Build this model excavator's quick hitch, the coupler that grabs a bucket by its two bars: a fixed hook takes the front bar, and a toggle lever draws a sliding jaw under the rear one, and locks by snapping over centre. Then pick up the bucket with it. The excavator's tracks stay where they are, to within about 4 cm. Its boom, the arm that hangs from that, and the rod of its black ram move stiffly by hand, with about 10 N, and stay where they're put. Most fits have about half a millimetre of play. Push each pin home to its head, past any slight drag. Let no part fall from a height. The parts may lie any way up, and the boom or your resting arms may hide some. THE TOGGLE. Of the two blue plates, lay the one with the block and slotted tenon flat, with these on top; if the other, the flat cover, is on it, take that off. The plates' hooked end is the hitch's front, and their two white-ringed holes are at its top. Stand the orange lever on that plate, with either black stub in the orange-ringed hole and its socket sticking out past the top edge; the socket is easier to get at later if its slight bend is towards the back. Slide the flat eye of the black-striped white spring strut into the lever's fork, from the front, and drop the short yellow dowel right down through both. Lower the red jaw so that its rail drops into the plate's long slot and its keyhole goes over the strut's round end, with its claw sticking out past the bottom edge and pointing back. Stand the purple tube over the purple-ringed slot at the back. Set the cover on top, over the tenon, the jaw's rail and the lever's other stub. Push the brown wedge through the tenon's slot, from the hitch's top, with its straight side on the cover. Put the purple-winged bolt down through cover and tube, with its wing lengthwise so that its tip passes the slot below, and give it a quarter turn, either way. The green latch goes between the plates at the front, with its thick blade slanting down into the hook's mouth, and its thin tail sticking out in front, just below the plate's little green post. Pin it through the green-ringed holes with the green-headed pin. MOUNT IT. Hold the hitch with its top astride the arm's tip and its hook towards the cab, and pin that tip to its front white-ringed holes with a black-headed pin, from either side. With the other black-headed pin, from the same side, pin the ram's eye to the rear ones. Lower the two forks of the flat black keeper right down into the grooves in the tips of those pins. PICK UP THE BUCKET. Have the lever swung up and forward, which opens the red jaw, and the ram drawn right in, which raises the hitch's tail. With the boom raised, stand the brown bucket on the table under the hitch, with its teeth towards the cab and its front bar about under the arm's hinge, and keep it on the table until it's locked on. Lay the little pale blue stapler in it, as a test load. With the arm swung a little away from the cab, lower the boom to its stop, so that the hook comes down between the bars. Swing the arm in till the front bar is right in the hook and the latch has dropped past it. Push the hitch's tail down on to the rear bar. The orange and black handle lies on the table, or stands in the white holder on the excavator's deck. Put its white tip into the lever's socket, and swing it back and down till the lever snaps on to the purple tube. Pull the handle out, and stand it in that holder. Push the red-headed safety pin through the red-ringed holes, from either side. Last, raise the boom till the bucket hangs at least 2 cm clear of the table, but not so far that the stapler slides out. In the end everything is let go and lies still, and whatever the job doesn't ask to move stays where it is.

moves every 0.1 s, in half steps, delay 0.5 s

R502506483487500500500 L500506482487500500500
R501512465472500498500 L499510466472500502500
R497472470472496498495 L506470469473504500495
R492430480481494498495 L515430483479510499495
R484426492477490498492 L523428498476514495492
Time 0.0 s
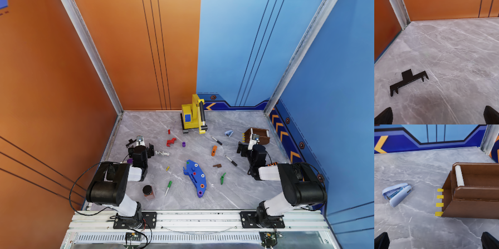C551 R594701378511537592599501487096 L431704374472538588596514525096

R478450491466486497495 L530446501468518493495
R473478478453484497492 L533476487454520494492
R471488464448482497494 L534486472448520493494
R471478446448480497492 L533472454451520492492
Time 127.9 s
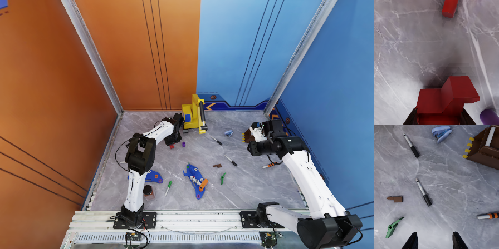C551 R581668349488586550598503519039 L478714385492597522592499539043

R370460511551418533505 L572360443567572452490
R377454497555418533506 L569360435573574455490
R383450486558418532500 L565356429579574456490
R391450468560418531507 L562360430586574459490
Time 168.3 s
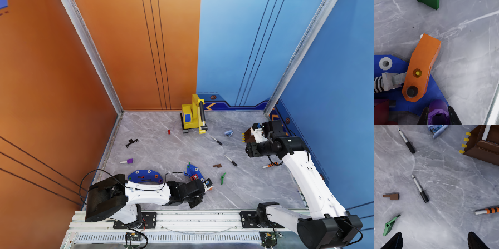C551 R583669347493588547599500515068 L520715306550583526545500411022

L496502498
L496502498
L496502498
L496500498
L496502498
L496502498
L496502500
L496502500
L496502498
L496502498
L496502498
L496502498
L495502497
L493500497
L495500497
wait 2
L497504501
L497504501
hold
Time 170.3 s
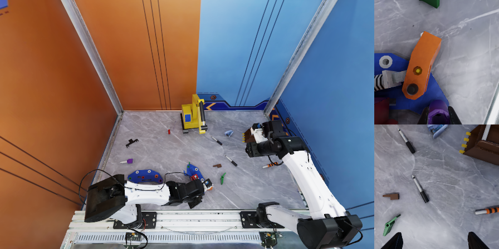C551 R583669347493588547599500515068 L520715305550583526545500411022

hold
L498504499
L498506499498500504490
L498508499
L498508499
L498510499
L498514499497500505490
L496516498497500505490
L496516498497500505490
L498510499
L498510499
L498510499
L498510499
L498508499
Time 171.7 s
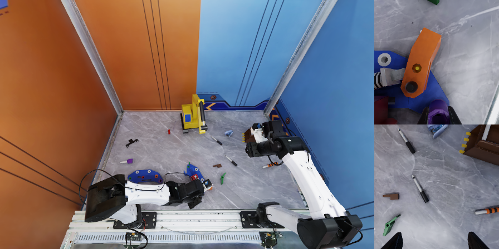C551 R583669347493588547599500515068 L519716305549584525545500411022

L498508499
L496508498
L496508498
L496508498
L495508497
L495508497
L493508497
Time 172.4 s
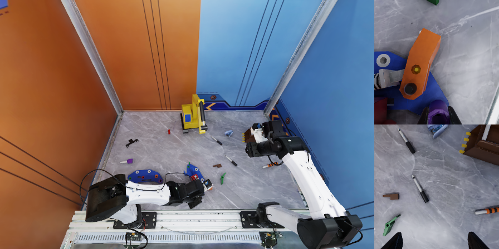C551 R583669347493588547599500515068 L519716305549583525545500411022

L493508497
L492508498
L494508499
L495508497
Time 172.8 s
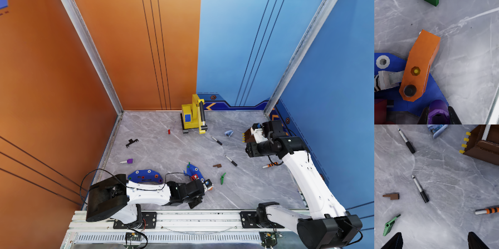C551 R583669347493588547599500515068 L520716305549583525545500411022

L493508497
L493508497
L492506498
L496504500499500502490
L500500500500500500490
L500500500500500500527
L500500500500500500527
L502500501500500500523
L507488503
L511482505503500493500
L509484504503500493500
L509484504503500493500
L502484501502500496500
L493484497
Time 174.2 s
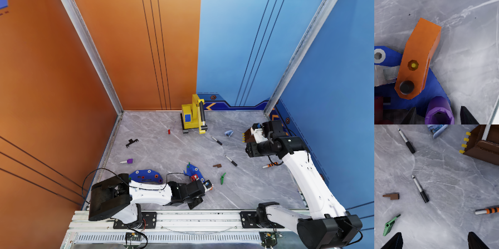C551 R583669347493588547599500515068 L519719305546585524545501411048

L479478492498500504500
L465476485497500510500
L473464487497500505500
L488450492501500498500
L499458497
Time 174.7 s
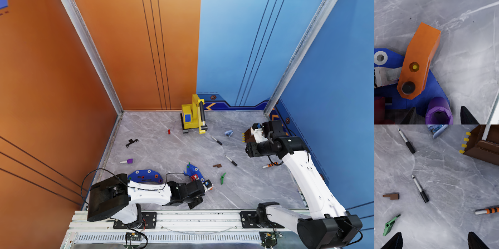C551 R583669347493588547599500515068 L519717305548584524545500411048

L504472500
L503490499
L501496498
L503494499
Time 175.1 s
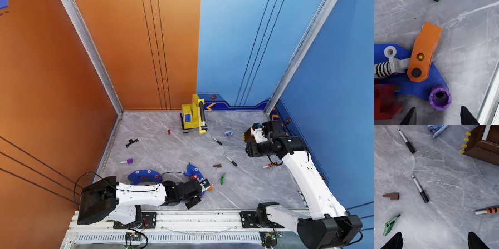C551 R583669347493588547599500515068 L516712304548584524545500411048

L505494498
L505492498
L506494501
hold
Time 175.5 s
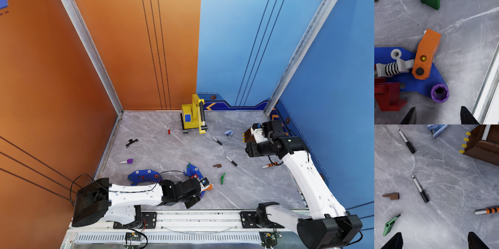C551 R583669347493588547599500515068 L516708304549583525545500411048

hold
hold
hold
L488504506498478504500
